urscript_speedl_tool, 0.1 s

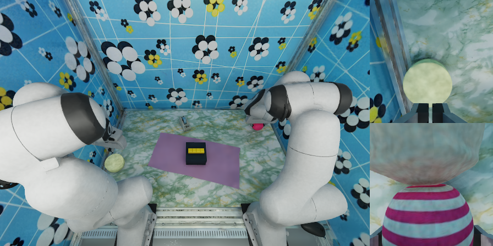R 508 838 665, 0 100 -1, 100 0 0, 67. L -418 743 419, -4 98 -21, 98 0 -18, 3. Camera 881, -1 77 63, 100 1 0

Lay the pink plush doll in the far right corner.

speedl(in_tool([0.000, 0.000, 0.000, 0.00, 0.00, 0.00]), a=5) # right
rq_move(0) # right
speedl(in_tool([-0.008, -0.003, 0.077, 0.00, 0.00, 0.00]), a=5) # left
rq_move(239) # left
